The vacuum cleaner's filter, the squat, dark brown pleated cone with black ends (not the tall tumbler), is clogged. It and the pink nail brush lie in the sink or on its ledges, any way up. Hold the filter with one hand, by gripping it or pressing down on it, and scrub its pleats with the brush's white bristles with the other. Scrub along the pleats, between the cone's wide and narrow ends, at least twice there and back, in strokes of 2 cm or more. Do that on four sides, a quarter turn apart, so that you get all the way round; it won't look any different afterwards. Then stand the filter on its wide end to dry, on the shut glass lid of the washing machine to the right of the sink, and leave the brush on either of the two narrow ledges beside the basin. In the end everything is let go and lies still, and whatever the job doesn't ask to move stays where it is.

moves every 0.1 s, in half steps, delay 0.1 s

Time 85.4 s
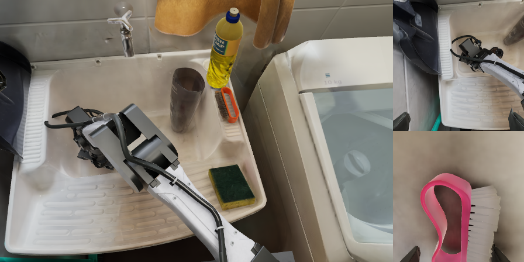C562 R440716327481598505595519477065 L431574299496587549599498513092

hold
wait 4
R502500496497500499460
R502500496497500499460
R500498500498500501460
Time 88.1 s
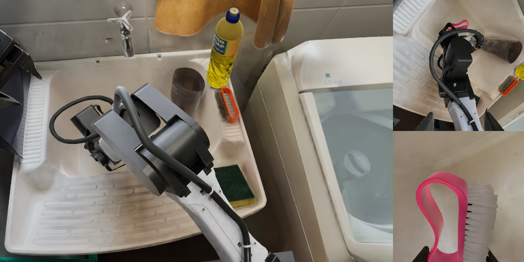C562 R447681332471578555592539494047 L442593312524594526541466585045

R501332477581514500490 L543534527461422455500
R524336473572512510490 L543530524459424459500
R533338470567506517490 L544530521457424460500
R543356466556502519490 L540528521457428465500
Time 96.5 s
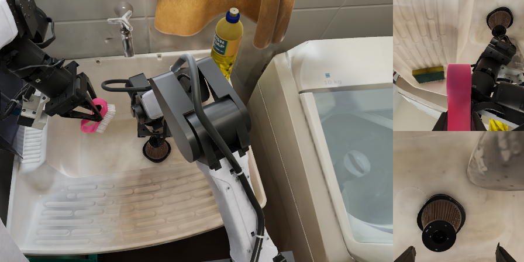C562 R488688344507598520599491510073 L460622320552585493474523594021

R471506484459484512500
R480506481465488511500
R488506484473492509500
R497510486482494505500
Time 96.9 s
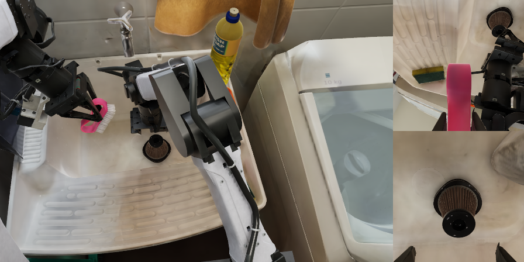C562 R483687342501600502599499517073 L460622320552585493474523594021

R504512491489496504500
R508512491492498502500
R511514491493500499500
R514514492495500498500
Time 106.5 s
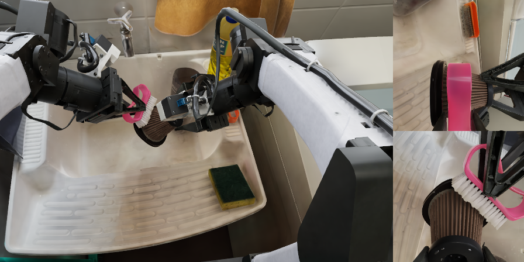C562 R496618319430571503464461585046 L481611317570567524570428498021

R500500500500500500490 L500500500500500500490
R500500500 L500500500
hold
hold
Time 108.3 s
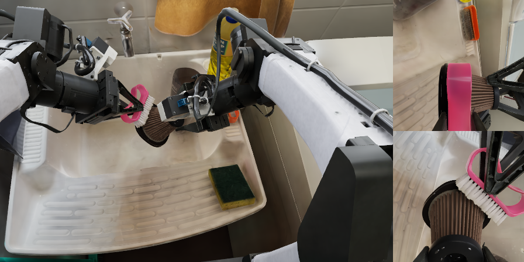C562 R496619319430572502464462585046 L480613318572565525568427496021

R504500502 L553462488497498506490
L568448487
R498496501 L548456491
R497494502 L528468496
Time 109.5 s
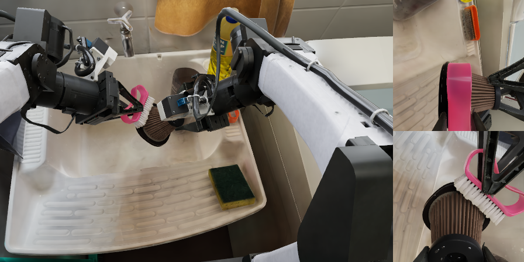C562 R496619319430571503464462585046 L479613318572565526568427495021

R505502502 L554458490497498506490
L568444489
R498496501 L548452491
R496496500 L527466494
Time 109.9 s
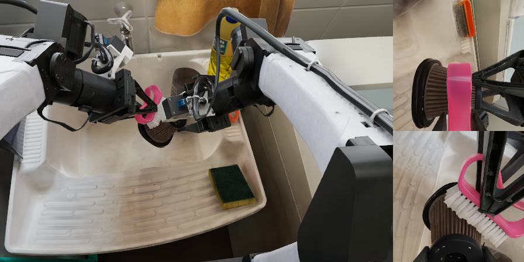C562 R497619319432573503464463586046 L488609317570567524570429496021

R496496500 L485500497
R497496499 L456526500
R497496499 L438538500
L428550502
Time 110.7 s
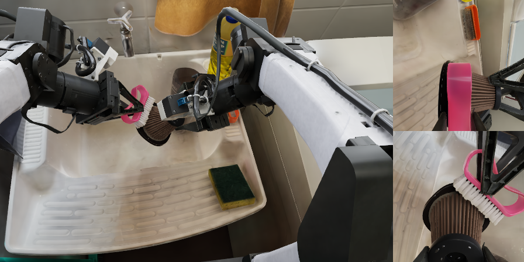C562 R496619319430571503464462585046 L479613318572564527568426494021

R507502501473526501490 L504458482525472500490
R511502503450552501490 L512452484522472499490
R516506505424576499490 L514466488512476498490
R523508508409590501490 L508480491506478499490
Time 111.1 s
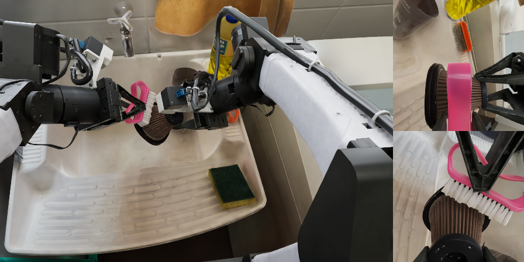C562 R496617319428569503480475595046 L482608315569558544567427490021

R524510510400598501490 L502492495503484501490
R526510509395602502490 L499494498501488502490
R522512506402594502490 L497494502503492501490
R521514504410586503490 L499494503504492502490
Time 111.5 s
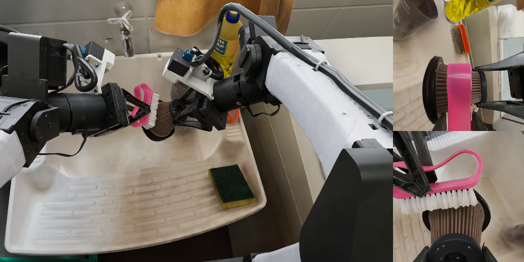C562 R499617320427568505529525592046 L483608315567557547567426494022

R517514502431564500490 L498494501504494502490
R516514500451544498490 L498492501504494502490
R513516499470526496490 L495490503505496502490
R513516499481516495490 L494488501505496502490
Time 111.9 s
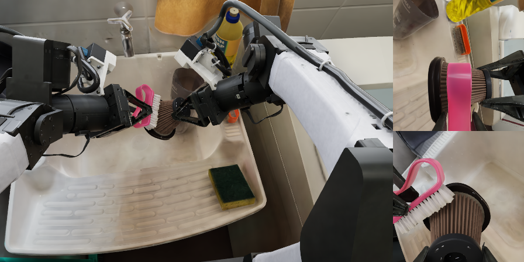C562 R499617320426568505546544577046 L484609315567558547567426494022

R511516499488510495490 L494488501505496502490
R511516499492506493490 L494488501505496502490
R511516499492506493490 L494488501505496502490
R511516499494504494490 L494492501
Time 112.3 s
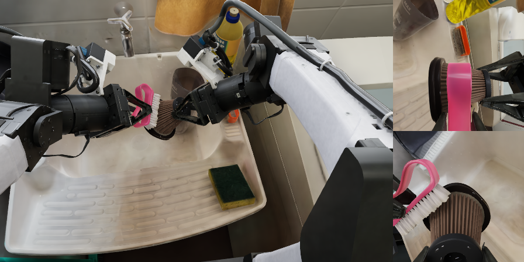C562 R500617320426568505548547574046 L484608315566557549568427494022

R511516499496502493490 L497496502
R508516498497502495490
R505514497
R502510496
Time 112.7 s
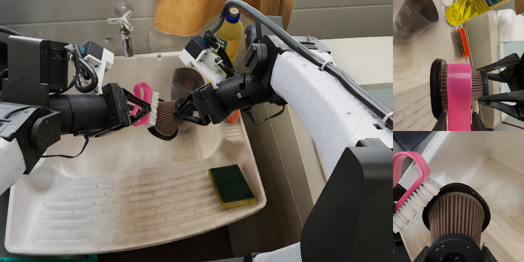C562 R501617320428569505550546573046 L483608315566557549568427494022

R501510497
R501508497
R500508496
R500508496
R501508497
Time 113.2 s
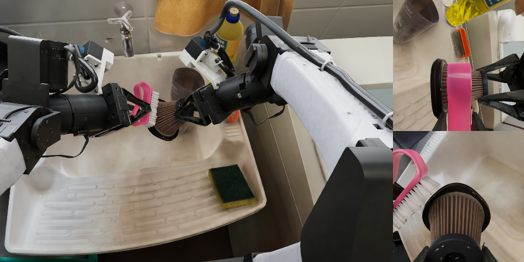C562 R501618320428570505550546573046 L483608315566557549568427494022

R499504498
hold
hold
hold
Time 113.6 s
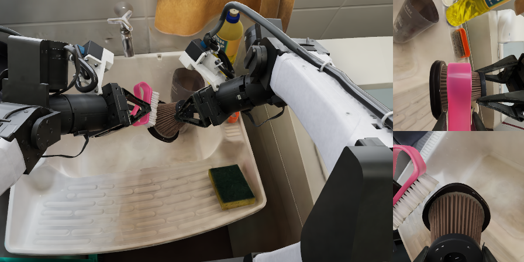C562 R501618319428570505550546573046 L483608315566557549568427494022

hold
L502504499498498497490
L503510501496498493490
L503514498491496489490
L505516497490496487490
L509518495490496487490
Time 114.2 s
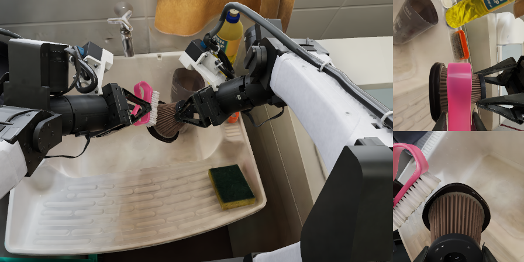C562 R501618319428570505550546573046 L484608316567555551566425495022

L509520495490498490490
L511518496492500493490
L514518497493502495490
L516522496494502497490
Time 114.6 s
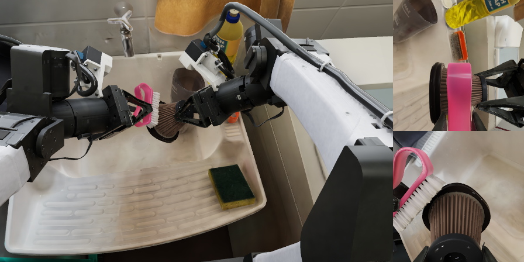C562 R501618319428570505550546573046 L485609316567553552563422497022

L518524495492502498490
L516526496493502499490
L513528499493500499490
L512530500493500499490
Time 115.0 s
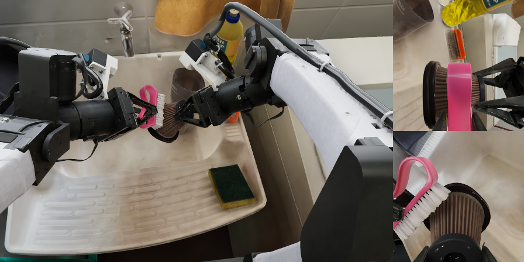C562 R501618319428570505550546573046 L487610315569552551562422496022

L512530498491498500490
L512530498492498502490
L512530498492500502490
R500500500500500500490 L500500500500500500490
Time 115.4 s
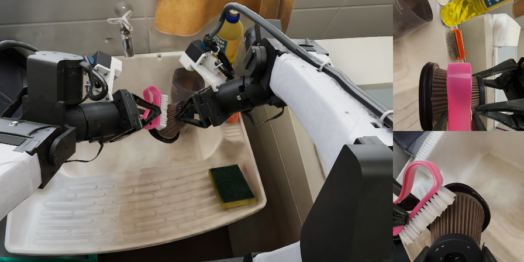C562 R501619319429571505551546573046 L488611316568551552562422496022

R500500500 L500500500
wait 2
L518494499
L531486498
L537482500
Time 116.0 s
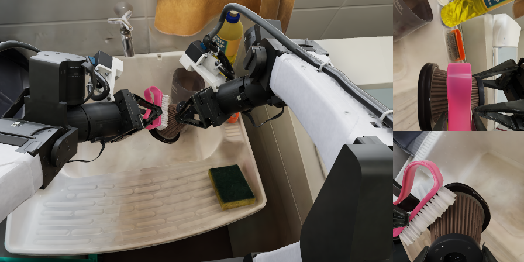C562 R502620319430571505551546572046 L490611316568552552562422496022

R498494501 L536476503
R496492500 L524478505
R496492500 L516482505
R496492500 L481510506
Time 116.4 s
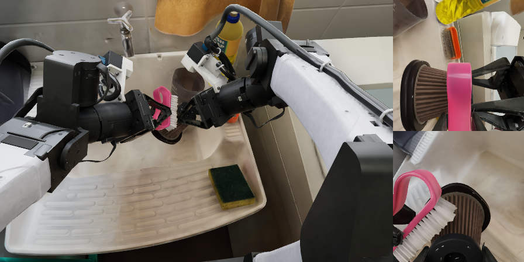C562 R502620320430571505552546572046 L493610315568552552562422497022

R496492500 L450534505
R496494500 L433550503
L431564495
L459548493499508503490
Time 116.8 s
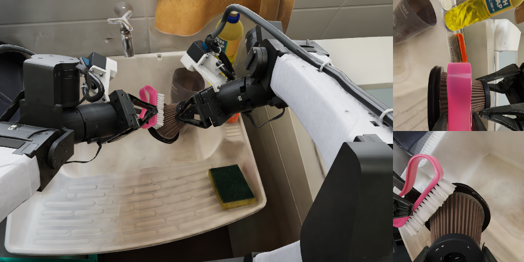C562 R501619319428569504550548572046 L484614317568550554561421497022

R504500502 L479534491499508503490
R505500504 L513512495496502505490
R505500504 L545488498494500506490
R504500502 L562474500494498506490
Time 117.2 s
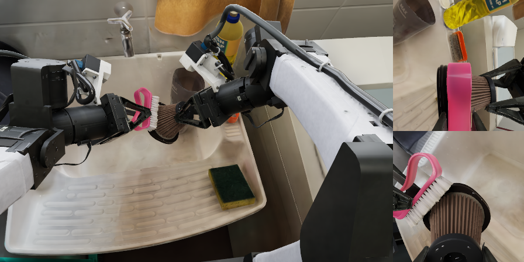C562 R502620319430571505552546572046 L487614316569550552561421494022

R501496502 L568456503
R496492500 L546464504
R496492500 L524478505497494499490
R496492500 L478512506496494500490
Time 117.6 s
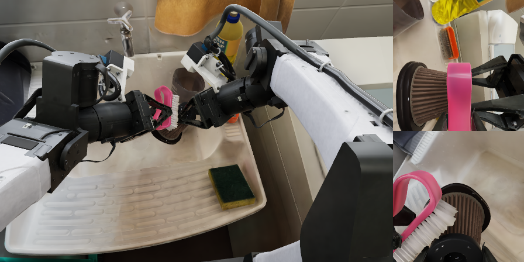C562 R502620320430571505552546572046 L493610315569551552562422495022

R496492500 L448536506
R496494500 L431552504
L428562499
L458548494498508501490
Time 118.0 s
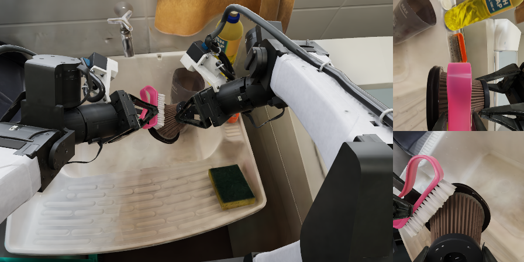C562 R501619319428569504550548572046 L484614317567551554561421498022

L479534491499510503490
R504500502 L515512494497504506490
R504500502 L546488497494500506490
R504500502 L563474497494498506490
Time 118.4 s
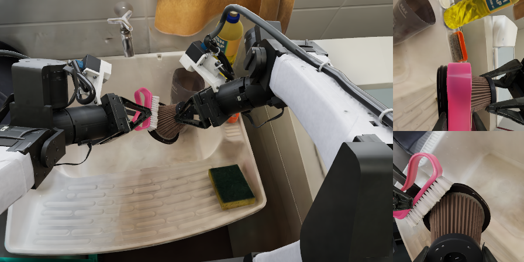C562 R502620319429571505551547572046 L485614316569550552561421494022

R501496502 L567454501
R496492500 L546462504
R496492500 L525478507497494499490
R496494500 L479514507
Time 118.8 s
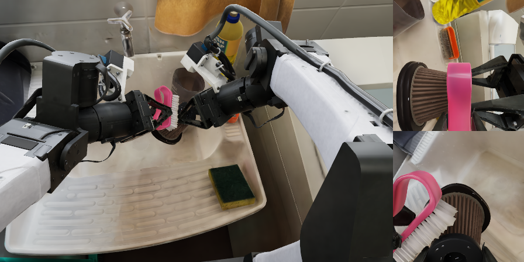C562 R502620320430571505552546572046 L493610315568551552562422495022

R496494500 L448538506
R496494500 L431554504
L429564496
L459548493497508502490
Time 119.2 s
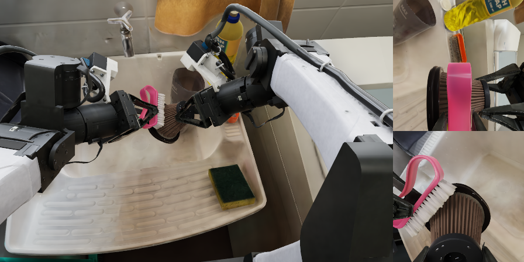C562 R501619319428569505550547572046 L484614317567550554561421497022

L479536491499510503490
R505502502 L496506484505492513490
R505502502498504497490 L510476476511476519490
R509500504474528499490 L517466477515468522490
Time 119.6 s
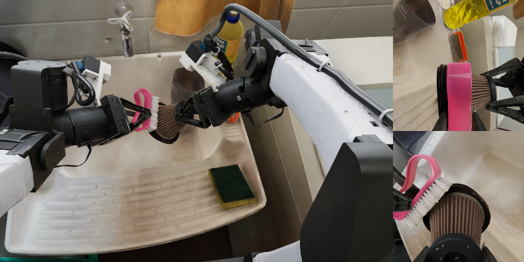C562 R501619319428569505550547573046 L485613314567549556563423492022

R512502505450552501490 L516462488514466517490
R516508505425574506490 L506488499506468515490
R521510504410588507490 L502500503502470512490
R524510505401598508490 L495508507500478509490
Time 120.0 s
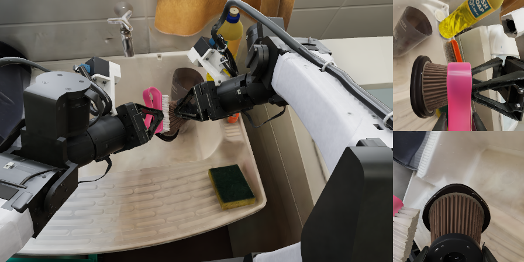C562 R502617320428569507565564542046 L490606311557548567569428492022

R521508504397602510490 L493510508498484505490
R521510504404594508490 L493512508498488504490
R520510503411586509490 L499514507499492503490
R517510502434564505490 L498514505
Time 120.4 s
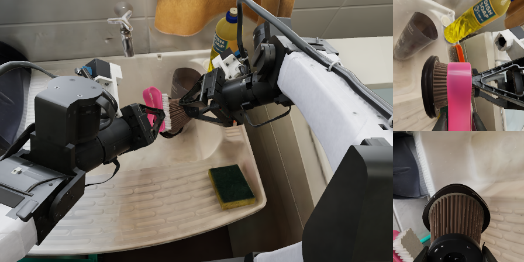C562 R503616321427568509565573479046 L490606312553548570570429495022

R513512499454544503490 L499516503
R511512499472526500490 L499516503
R508512498483514498490 L499514503
R508512498489508497490 L499514503
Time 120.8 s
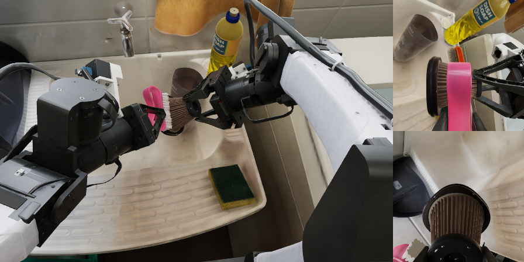C562 R504616321427567510558569456046 L490606312552548571570429496022

R508512498492506498490 L499514503
R508512498494504497490 L499514503
R508512498495502496490 L498508501
R505512497 L500504500
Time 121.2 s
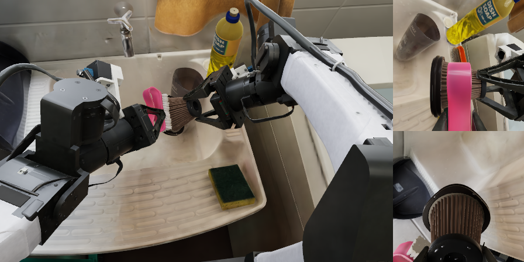C562 R504616321427567510557568454046 L490608312551549570571430497022

R506512499
R504510500
R503510498
R502508499
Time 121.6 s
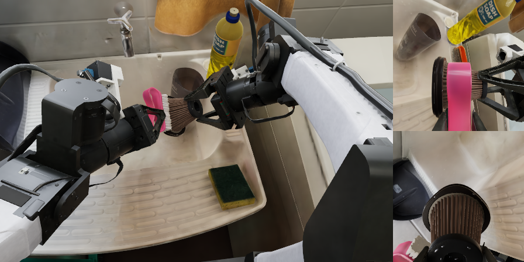C562 R505617321428569510558567454046 L490608312551549570571430498022

R501508497
R499506498
R499506498
R499506498
R499504498
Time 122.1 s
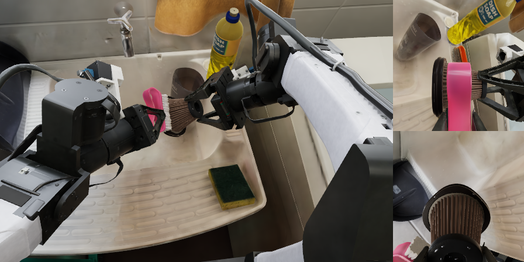C562 R505617321428569510558567454046 L490608312551549570571430498022

hold
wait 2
L502504503
L506508506
L508510507502502499490
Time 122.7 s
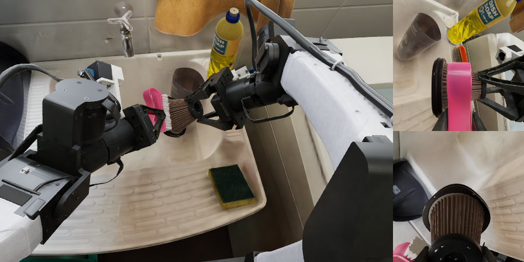C562 R505617321428569510558567453046 L491608313551549570571430497022

L508512507
L507512505
L509512504
L509510504
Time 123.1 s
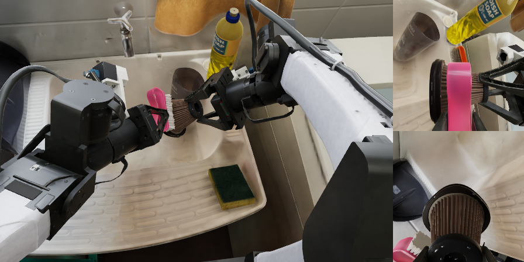C562 R505617321428569510558567453046 L492610314552549570571429496022

L508510502
L506512503
L507512505
L507512505
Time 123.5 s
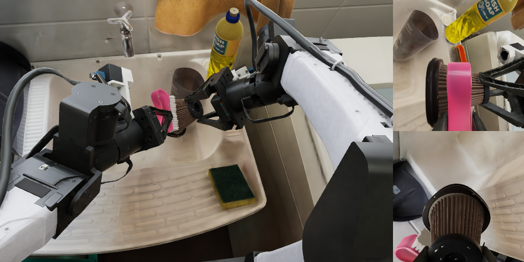C562 R505618321429570510558566453046 L494611315552548570571429496022

R500500500 L500500500500500500490
R500500500500500500490 L500500500
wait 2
L517494502
L534488504
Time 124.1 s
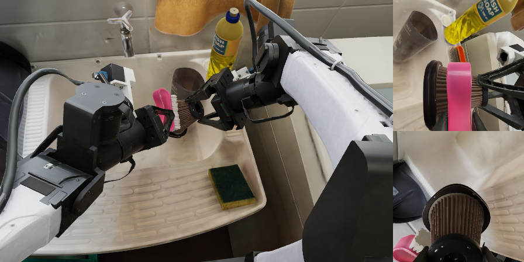C562 R505618321429570510559566453046 L494612315552548571571430496022

L542480506
R495494498 L543472508
R493492499 L530472508
R493492499 L518480508
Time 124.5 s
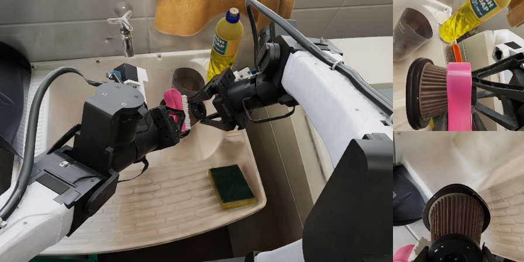C562 R507619321431571510559565452046 L500611315551549571572430496022

R492492498 L482502505
R492494498 L452520504
R492494498 L435536498
R496496498 L428548490
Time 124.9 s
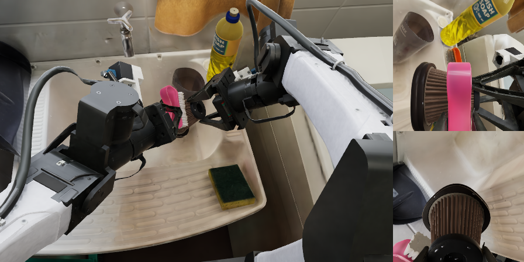C562 R506618321429570510558566452046 L494612316550547573570429498022

L455534486499508503490
L477522488499508503490
R504498502 L514504492498504505490
R504498502 L545484495497500506490
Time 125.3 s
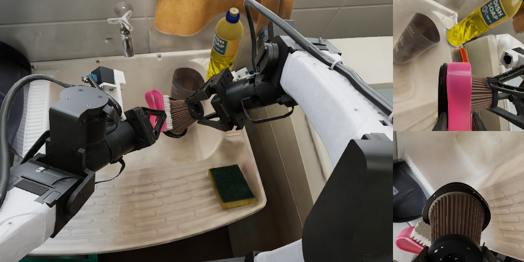C562 R505618320429570509558566453046 L490614315554545571569427494022

R504498502 L562472500497498506490
R501496502 L572456505
R498496501 L547466510
R498496501 L526480509
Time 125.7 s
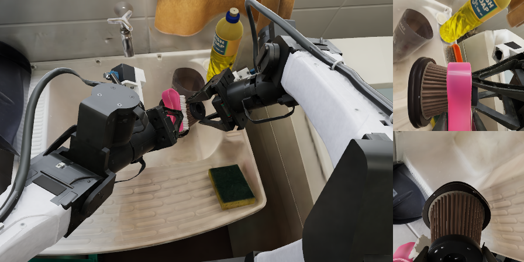C562 R506618321430571510559565452046 L500611315551549571572431496022

R495496498 L487502505
R495496498 L455522502
R495496498 L437536499
L428548490498506501490
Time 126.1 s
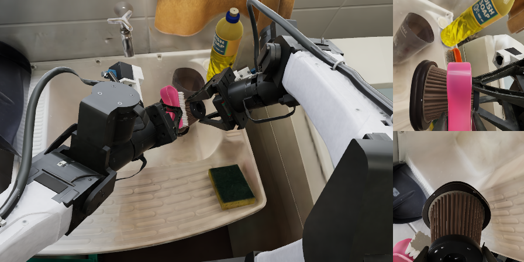C562 R505618321429569510558566453046 L493613316550547573570429498022

L455536486499510503490
L479522487499510503490
R506500503 L516502491498504504490
R506500503 L547482494496502505490
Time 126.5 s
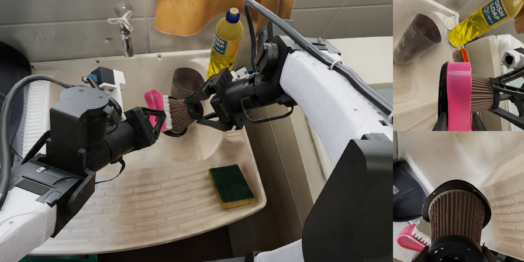C562 R505618320429569509558566453046 L490614316553545571569428494022

R506500503 L565468498
R504498502 L575454506
R501496502 L550464511
L528478509
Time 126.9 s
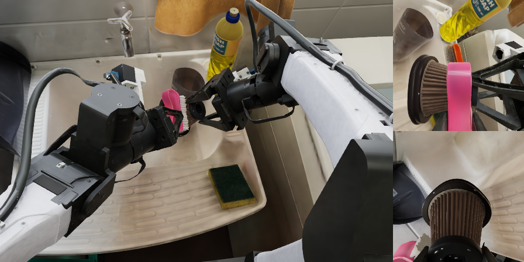C562 R506618321430571510559565452046 L500611315551549571572430496022

R495496498 L487500505
R494498497 L455520502
R495498498 L437534499
R497500499 L430544489
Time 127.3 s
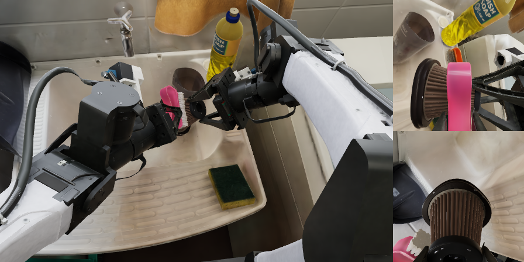C562 R506618321429569510558566452046 L494613316550547572570429498022

L458532487499508503490
L479520487499510503490
R508502502 L496500481517500506490
R506502503499504498490 L508480473536492507490
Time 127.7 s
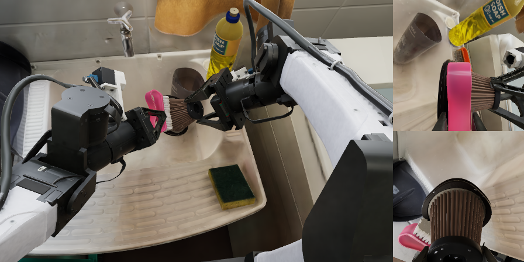C562 R505618320428569509558567453046 L490615315553544572569428493022

R512502505475530500490 L516474475539488508490
R517506506450554505490 L517472486536488507490
R521508509426578507490 L508482498527486508490
R526510509414592510490 L503490501523486508490
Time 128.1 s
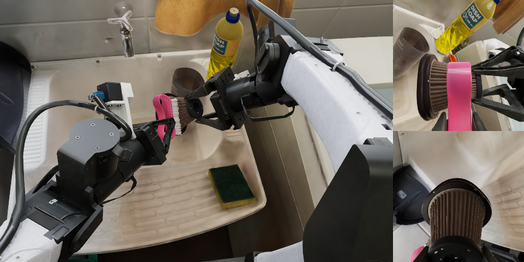C562 R505616321427568511541556428046 L496611311551528581570431480022

R526510509406600512490 L498496505515488506490
R527510508401604512490 L495504507507492508490
R526512506407596511490 L495508507502494508490
R525514507415588511490 L499504507503496505490
